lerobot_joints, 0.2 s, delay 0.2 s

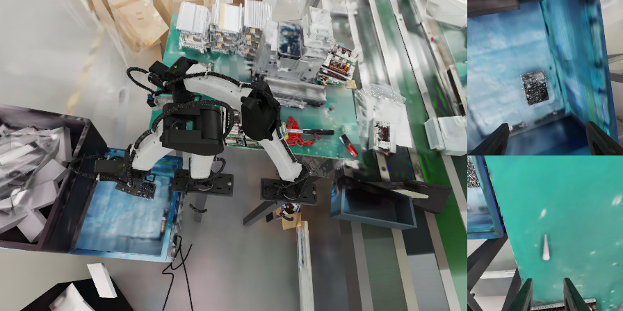R joints 63 135 122 -77 0 -22, 208 254 66, 0 -1 -100, 100 -8 0, 30. L joints 99 88 30 -20 15 21, 7 400 -22, 23 24 -94, 95 -26 16, 79. Camera -263 169 875, 40 -12 -91, 6 -99 16
{"right_j1.pos": 63.2, "right_j2.pos": 135.3, "right_j3.pos": 121.6, "right_j4.pos": -76.6, "right_j5.pos": 0.4, "right_j6.pos": -22.0, "right_grip.pos": 32, "left_j1.pos": 98.6, "left_j2.pos": 87.8, "left_j3.pos": 29.6, "left_j4.pos": -19.6, "left_j5.pos": 15.4, "left_j6.pos": 21.1, "left_grip.pos": 85}

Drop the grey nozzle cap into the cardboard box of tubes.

{"right_j1.pos": 63.2, "right_j2.pos": 135.4, "right_j3.pos": 110.1, "right_j4.pos": -65.0, "right_j5.pos": 0.4, "right_j6.pos": -22.8, "right_grip.pos": 31, "left_j1.pos": 98.6, "left_j2.pos": 87.8, "left_j3.pos": 29.6, "left_j4.pos": -19.6, "left_j5.pos": 15.4, "left_j6.pos": 21.1, "left_grip.pos": 85}
